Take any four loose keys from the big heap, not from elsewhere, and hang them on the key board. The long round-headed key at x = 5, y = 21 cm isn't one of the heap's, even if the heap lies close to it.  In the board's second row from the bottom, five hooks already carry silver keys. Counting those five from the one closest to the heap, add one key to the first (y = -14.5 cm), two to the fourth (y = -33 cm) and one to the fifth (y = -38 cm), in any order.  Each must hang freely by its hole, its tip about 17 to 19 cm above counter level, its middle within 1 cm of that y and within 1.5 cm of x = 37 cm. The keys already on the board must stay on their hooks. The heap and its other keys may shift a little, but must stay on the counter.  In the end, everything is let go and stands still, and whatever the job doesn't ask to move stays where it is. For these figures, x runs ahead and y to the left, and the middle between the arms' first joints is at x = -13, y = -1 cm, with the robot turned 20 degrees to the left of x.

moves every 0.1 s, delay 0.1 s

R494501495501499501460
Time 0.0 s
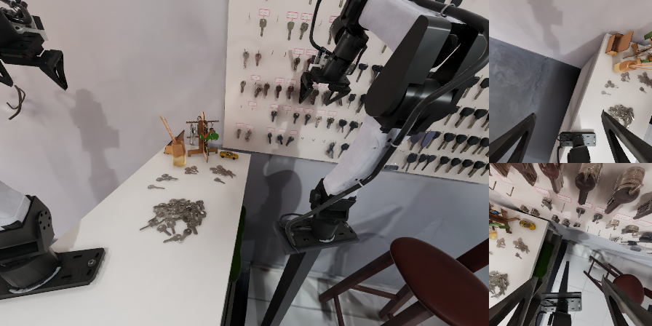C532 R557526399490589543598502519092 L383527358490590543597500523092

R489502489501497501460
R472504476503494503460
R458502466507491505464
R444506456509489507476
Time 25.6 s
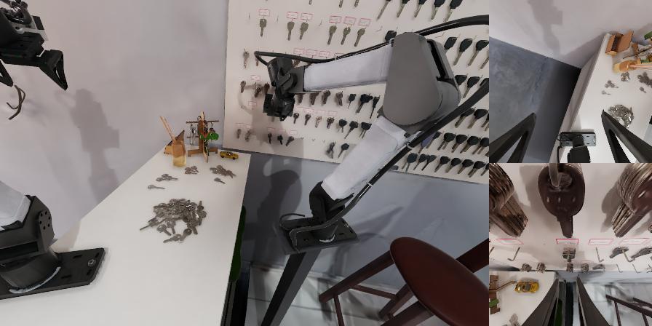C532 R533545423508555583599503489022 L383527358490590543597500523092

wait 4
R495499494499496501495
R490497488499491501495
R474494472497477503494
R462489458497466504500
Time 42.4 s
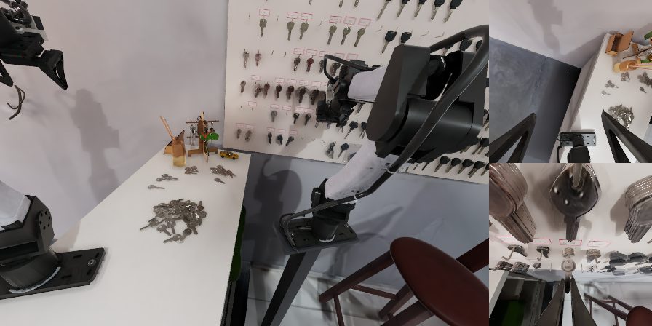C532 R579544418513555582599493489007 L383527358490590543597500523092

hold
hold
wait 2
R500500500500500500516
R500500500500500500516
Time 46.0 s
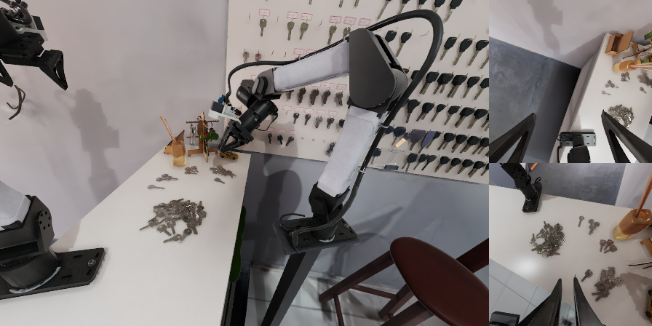C532 R482565370438571466469518593014 L383527358490590543597500523092

R436537466503466504500
R449539469502477504500
R457538473502486505500
R472532478500493503500
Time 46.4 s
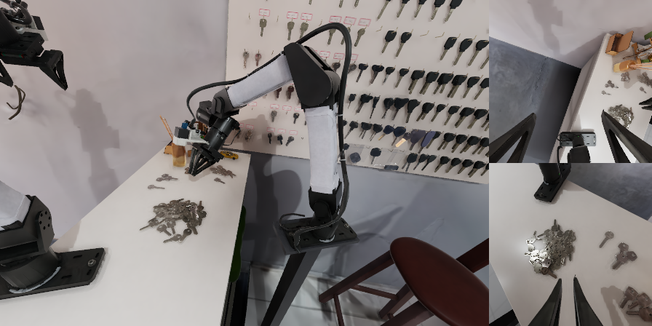C532 R463581360453572449439516578014 L383527358490590543597500523092

R483530478498497500500
R494526481496499497500
R498521484496500496500
R500511488497500497500
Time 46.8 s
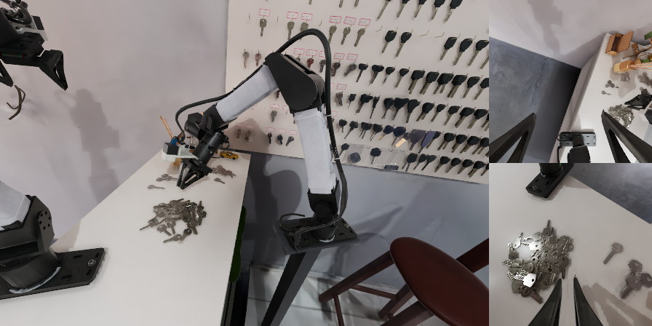C532 R457590356452571448435511575014 L383527358490590543597500523092

R500506491497500498500
R500504492497500498500
R499503492498500498500
R500503492498500498500
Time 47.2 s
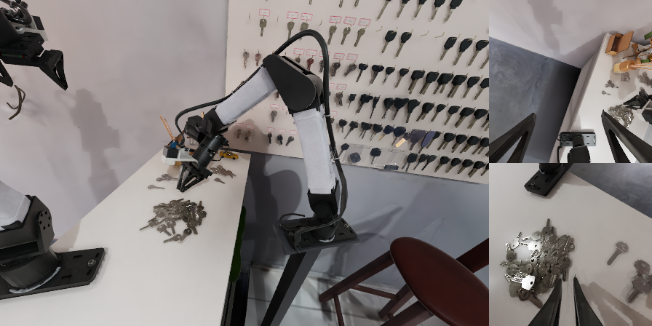C532 R457592355452571448435512575014 L383527358490590543597500523092

R500503492498500498500
R500502494
R499501497
hold
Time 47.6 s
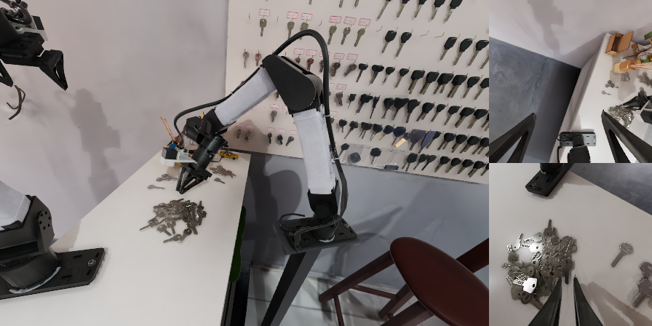C532 R457592353453571447435514575014 L383527358490590543597500523092

hold
hold
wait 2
R501503499
R502506498
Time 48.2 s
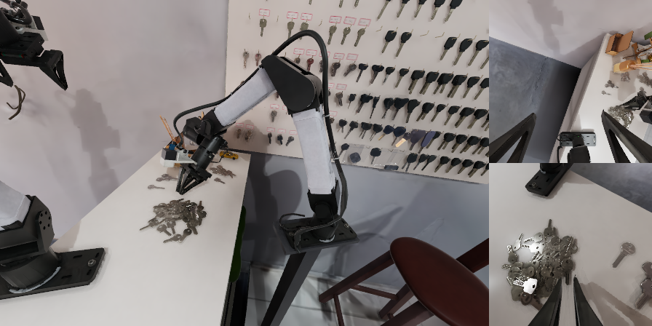C532 R457593353454571447436514575014 L383527358490590543597500523092

R503507498
R503508498
R502509498
R502509498
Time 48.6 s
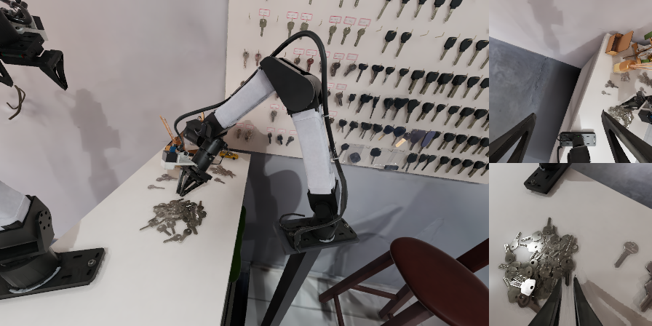C532 R457594353453571447436514575014 L383527358490590543597500523092

R503509498
R502508498
R502505499
R502503499
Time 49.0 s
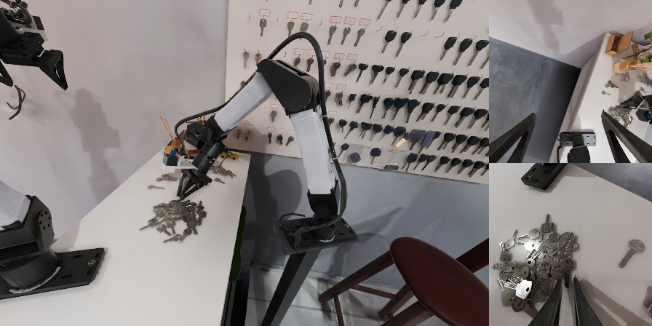C532 R457597353453571447435514575014 L383527358490590543597500523092

hold
hold
hold
hold
hold
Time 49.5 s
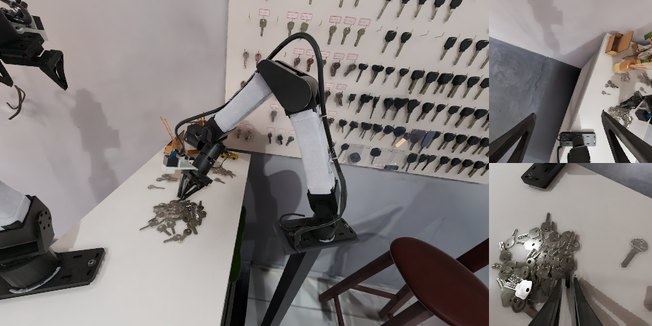C532 R458597352454571447436514575014 L383527358490590543597500523092

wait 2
R500501500
R500503500
R500505500
R501507500
R501505500
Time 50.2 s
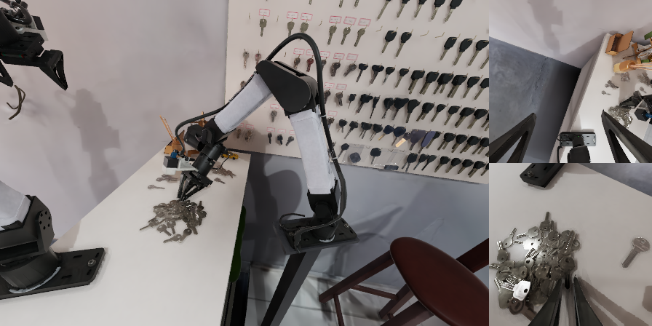C532 R458598352453571447435514575014 L383527358490590543597500523092

R502505500
R502505500499500498495
R502505500500500498495
R502505500500500498495
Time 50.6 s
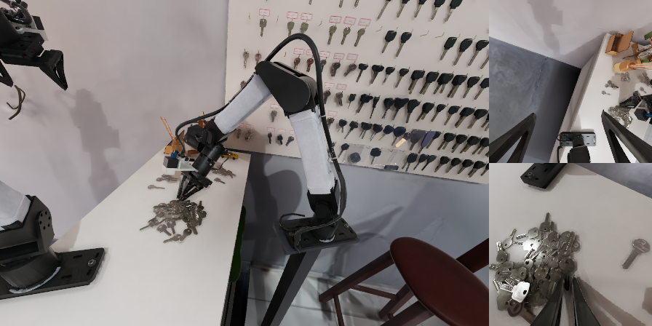C532 R457598352453570446435514575010 L383527358490590543597500523092

R502505501500500498495
R502505501500500498495
R502504501501500498495
R502504502501500498495
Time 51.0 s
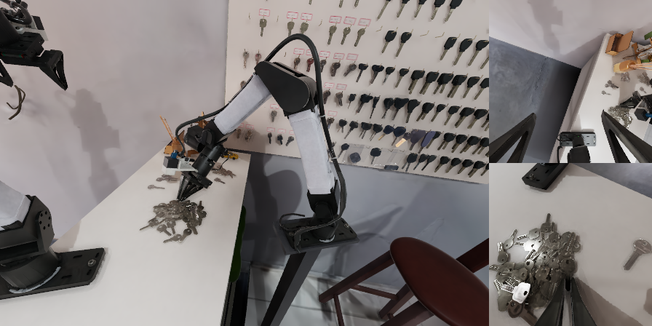C532 R457598352453569445435515575007 L383527358490590543597500523092

R501504503502500499506
R499498504503500500500
R498492504503500502500
R496481506505500505500
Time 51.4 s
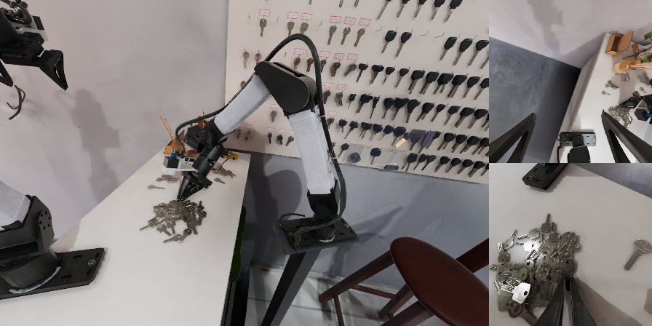C532 R457598352453569445435515574007 L383527358490590543597500523092

R494470507507500508500
R494471507507500507500
R494472506506500507500
R494474505505500507500
R494475504504500507500
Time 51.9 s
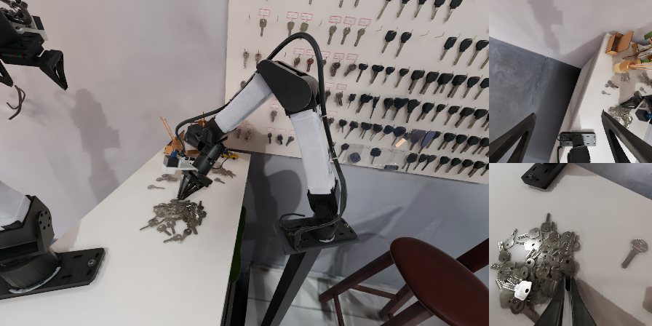C532 R458598352453570447435514575007 L383527358490590543597500523092

R494475504504500507500
R494474504504500507500
R495477503503500506500
R496485502502500504500
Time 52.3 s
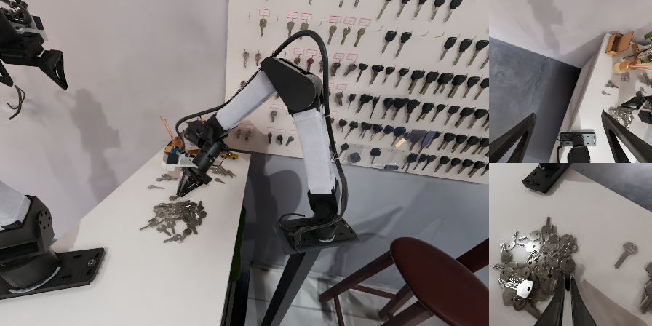C532 R457594353451570448435510575007 L383527358490590543597500523092

R498494501
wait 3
R500493504500503501500
R500486507500507502500
R506468516500518502500
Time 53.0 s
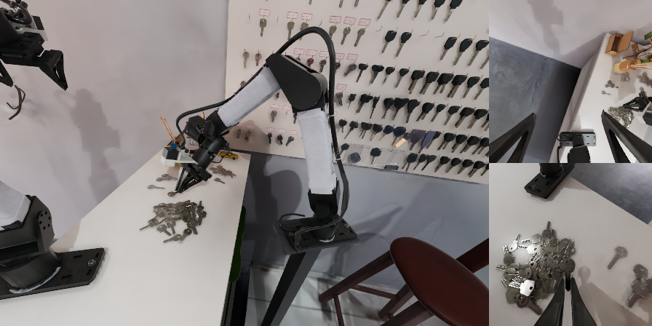C532 R456591353448569450435506576007 L383527358490590543597500523092

R512456523499527502500
R525446534498538501500
R534444541497545500500
R546449542495549499500
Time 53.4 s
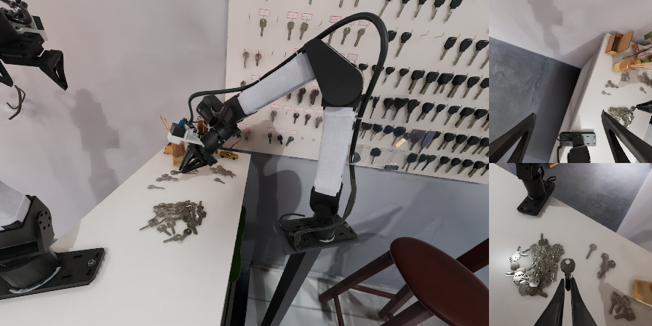C532 R460573360432566467455499590007 L383527358490590543597500523092

R551455544495551500500
R557462545496552500500
R562468545496552500500
R567474545496552499500
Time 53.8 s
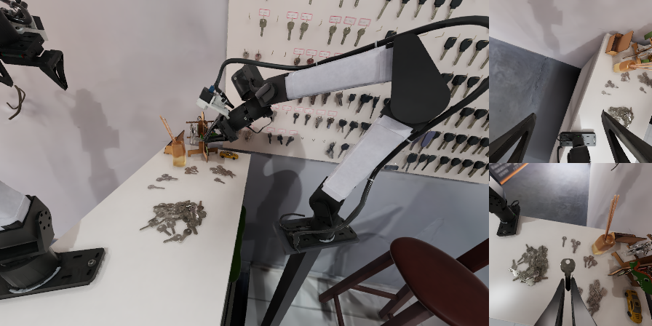C532 R477553372421562503502497600007 L383527358490590543597500523092

R570477545497552500500
R573480546498552500500
R576483545499553500500
R579485545500553499500
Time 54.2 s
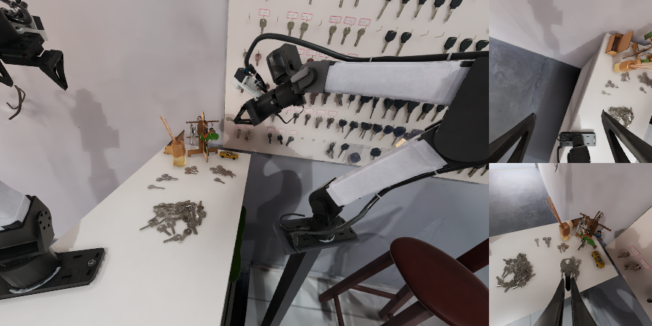C532 R499542384431560541550498587007 L383527358490590543597500523092

R582483544502553500500
R584481544504553500500
R586478542505552500500
R587481540505550499500
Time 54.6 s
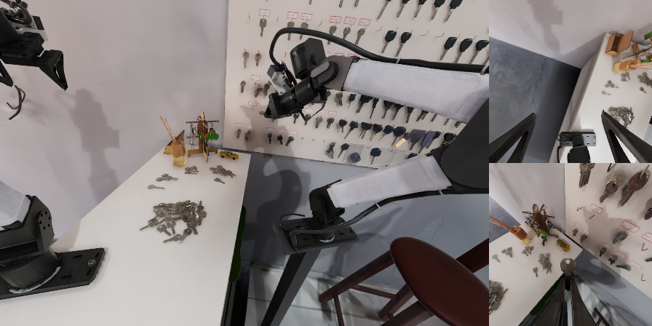C532 R523538395461560570586496551007 L383527358490590543597500523092

R589485538505548499500
R587492536504541498500
R584497535503534498500
R574504531502522498500
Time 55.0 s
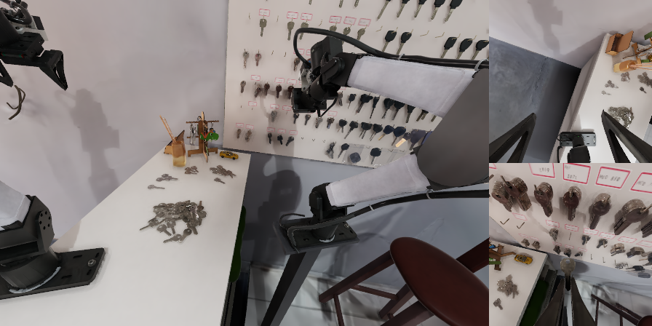C532 R551535406499556583600494505007 L383527358490590543597500523092

R563509527501513498500
R545515521498503499500
R532524517496498499500
R519524513495496500500
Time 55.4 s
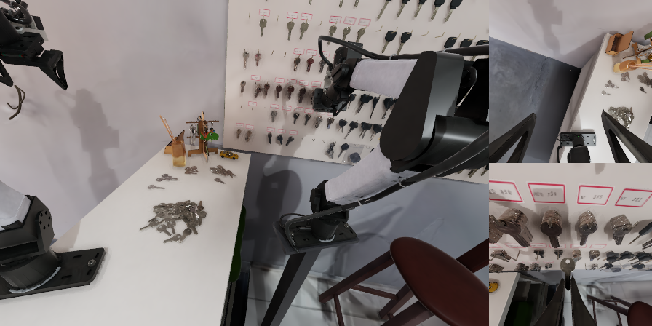C532 R573534414516552584599494485007 L383527358490590543597500523092

R511523510495496500500
R504518507496496500500
R502516505496498500500
R501514504496499501500
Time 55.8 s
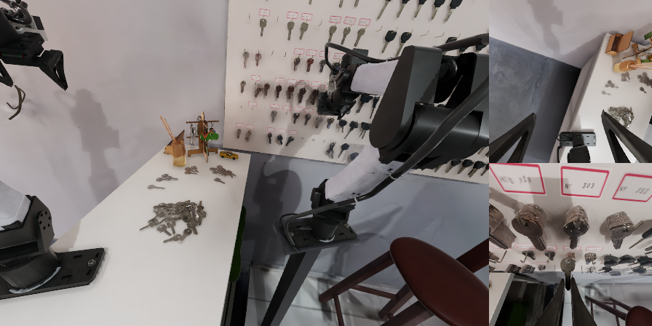C532 R577537416514552584599493488007 L383527358490590543597500523092

R502514504497500501500
R503514504497500501500
R503514504496500501500
R503512502496500500500
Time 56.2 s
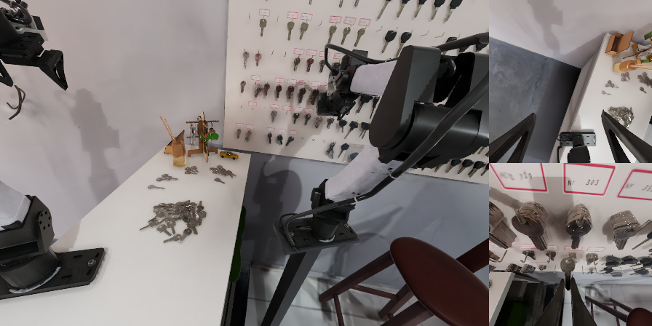C532 R577538417513553584599493489007 L383527358490590543597500523092

R501507501
R501503500
hold
hold
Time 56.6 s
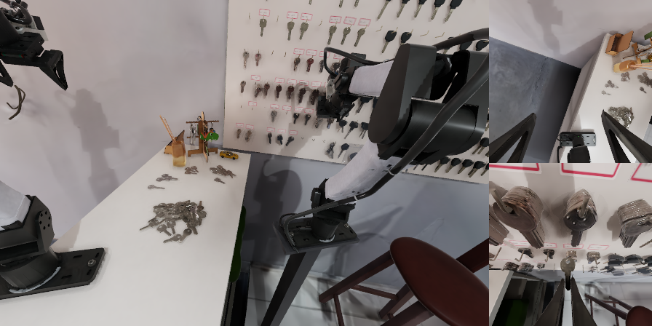C532 R577540417513555582599493489007 L383527358490590543597500523092

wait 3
R502501501
R505503502
R505503502
R503504501
R500503501
R499502501
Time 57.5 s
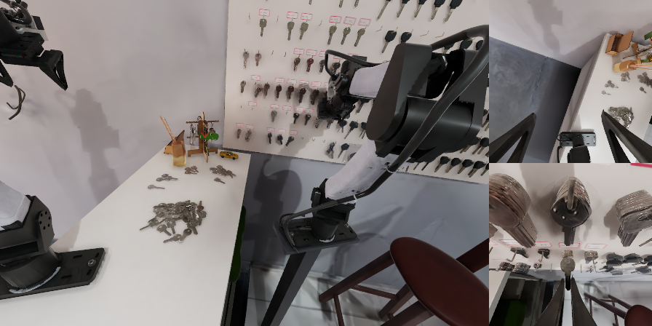C532 R579542418514556582599493488007 L383527358490590543597500523092

hold
hold
hold
hold
hold
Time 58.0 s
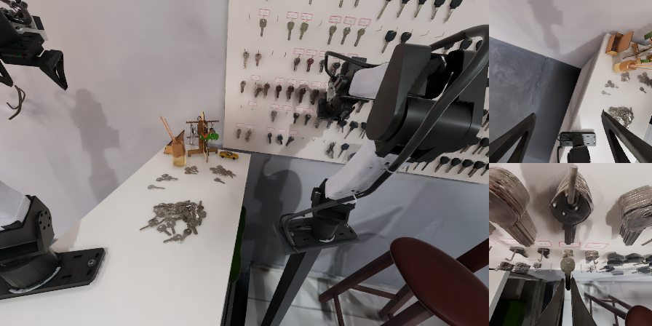C532 R579542418513556582599493489007 L383527358490590543597500523092

hold
R499501500
R500502500
R500503500
R500503500
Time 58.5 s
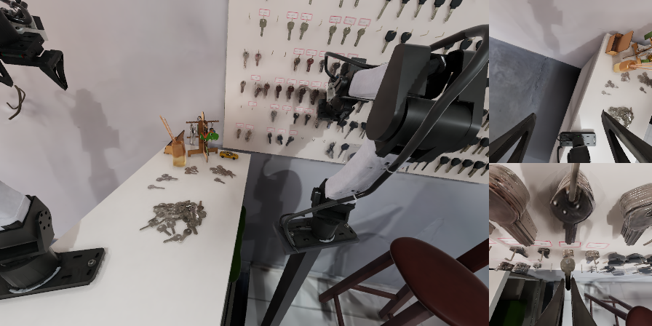C532 R579543418513555582599493489007 L383527358490590543597500523092

R500504500
R501504500
R501505500
R501505500
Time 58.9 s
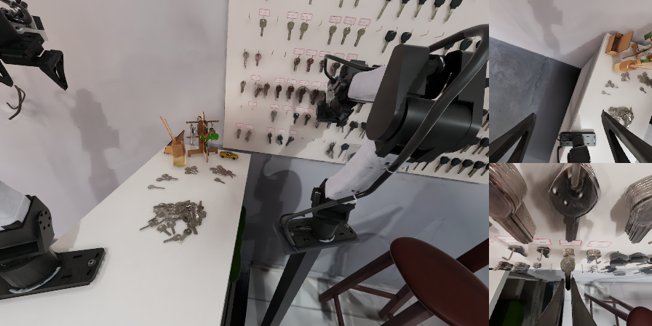C532 R579544418513555582599493489007 L383527358490590543597500523092

R502504500
R501502500
hold
hold
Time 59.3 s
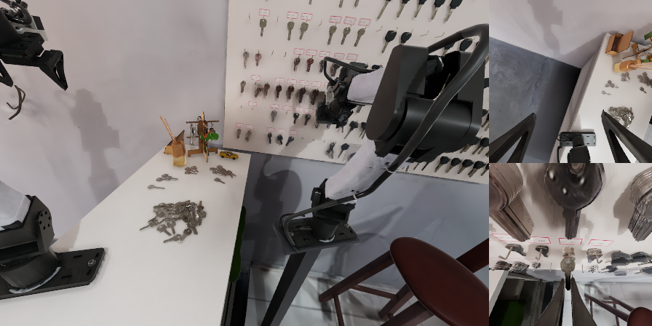C532 R579545418513555582599493489007 L383527358490590543597500523092

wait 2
R501500500500500500516
R501500500500500500516
R501500500500500500510
hold
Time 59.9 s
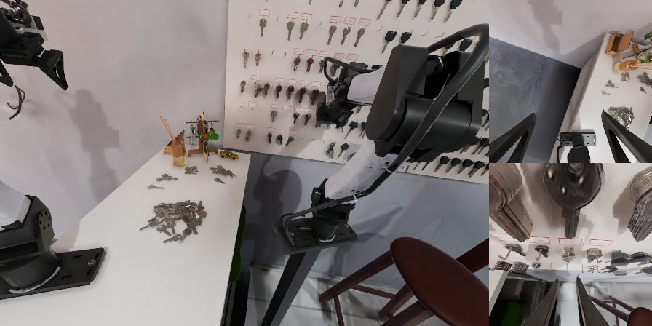C532 R579545418513555582599493489022 L383527358490590543597500523092

hold
hold
hold
hold
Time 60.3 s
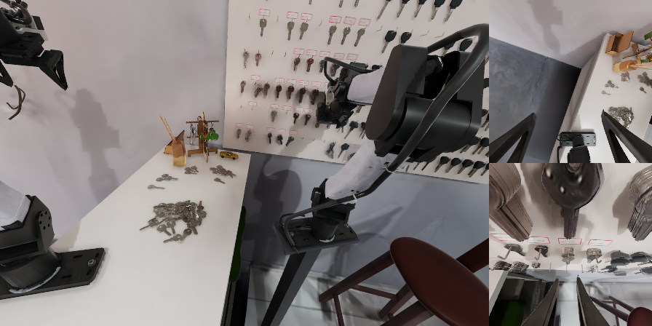C532 R579545418513555582599493489022 L383527358490590543597500523092

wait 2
R494499495500499501495
R487498490500497501495
R470495477499492502500
R454490466499487503500
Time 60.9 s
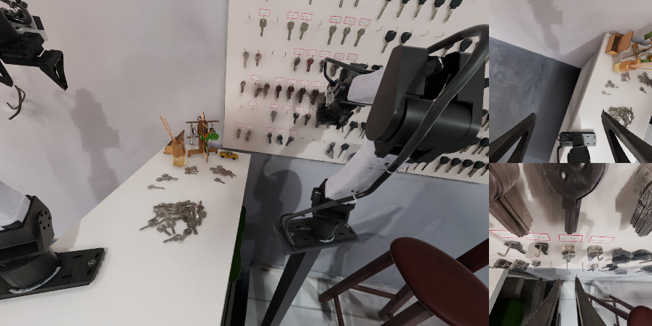C532 R578546416512557581599493490018 L383527358490590543597500523092

R437487457500482504500
R429489453500480505500
R426495451498479506500
R428499451497481506500
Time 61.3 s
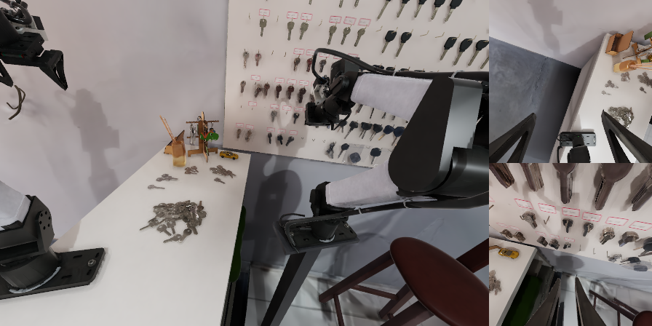C532 R557544402491560580599497513018 L383527358490590543597500523092

R432504451496484506500
R437507451496487505500
R441509453496490504500
R444510455496492504500
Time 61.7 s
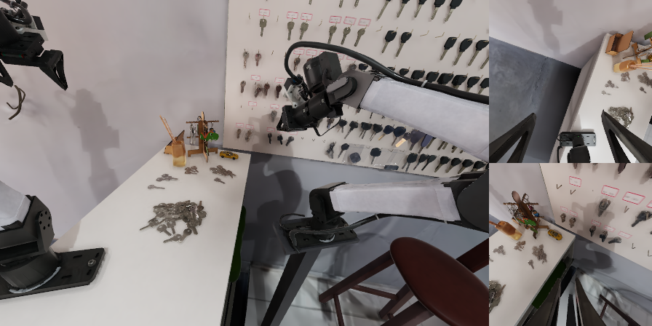C532 R529545383463563569589503545018 L383527358490590543597500523092

R446514457495493503500
R447518459495494502500
R445521460495493502500
R443520460496492503500
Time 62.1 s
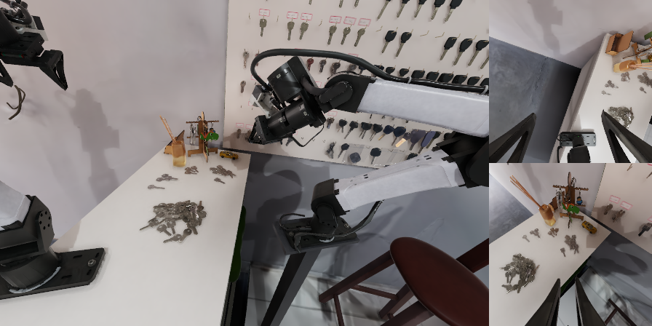C532 R506551365448566554577508564018 L383527358490590543597500523092

R443524459495491502500
R443528457495489501500
R445533456495488501500
R446537454495487500500
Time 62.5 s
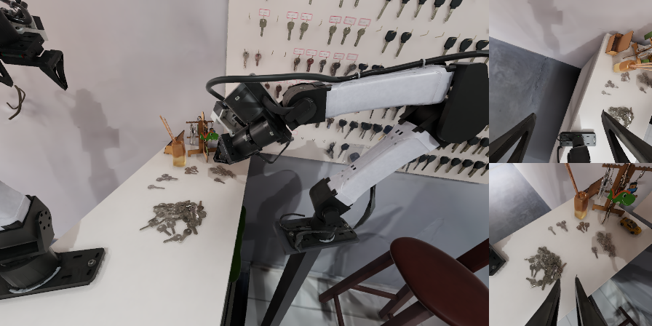C532 R484560351440569540565513575018 L383527358490590543597500523092

R451546453495488498500
R454551453495489497500
R464550458497493498500
R472548463498496499500
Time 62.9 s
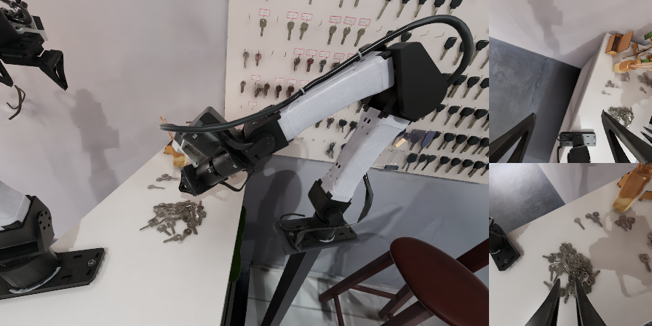C532 R466576336435571528553516583018 L383527358490590543597500523092

R482539472
R490535480
R497524489501503499500
R500517495502504500500
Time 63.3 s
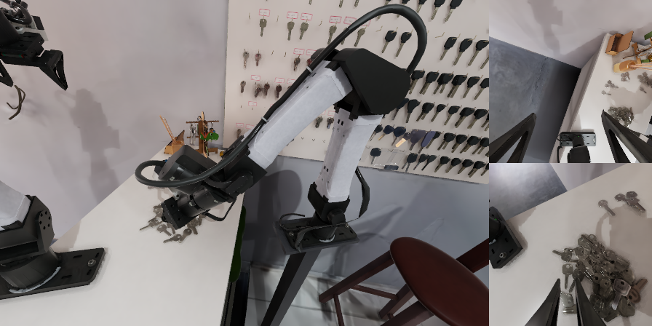C532 R459590326434572522549518585018 L383527358490590543597500523092

R501507499502504501500
R501503501502504500500
R502500501502503500500
R501500501502503500500
